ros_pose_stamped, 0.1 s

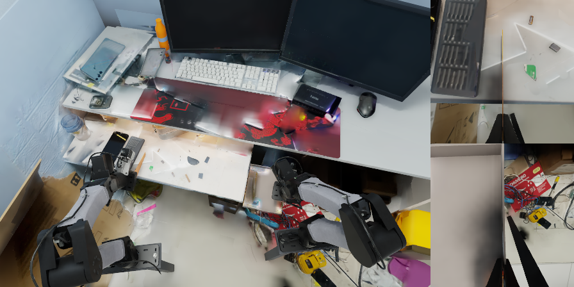R 172 -276 -19, 19 -10 -98, -34 -94 3, 2. L 292 312 46, 51 -17 -84, -32 -95 -1, 1. Camera -97 5 936, 49 -3 -87, -10 -99 -2
right_pose: {position: {x: 0.1721, y: -0.2761, z: -0.0195}, orientation: {x: 0.979, y: -0.171, z: 0.105, w: 0.034}}
right_gripper: {position: 0.0024}
left_pose: {position: {x: 0.2921, y: 0.3117, z: 0.0463}, orientation: {x: 0.948, y: -0.156, z: 0.275, w: 0.042}}
left_gripper: {position: 0.0015}

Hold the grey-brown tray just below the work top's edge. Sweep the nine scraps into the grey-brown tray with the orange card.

right_pose: {position: {x: 0.1830, y: -0.2687, z: -0.0097}, orientation: {x: 0.977, y: -0.172, z: 0.122, w: 0.023}}
right_gripper: {position: 0.0000}
left_pose: {position: {x: 0.2833, y: 0.3095, z: 0.0372}, orientation: {x: 0.949, y: -0.163, z: 0.267, w: 0.049}}
left_gripper: {position: 0.0000}
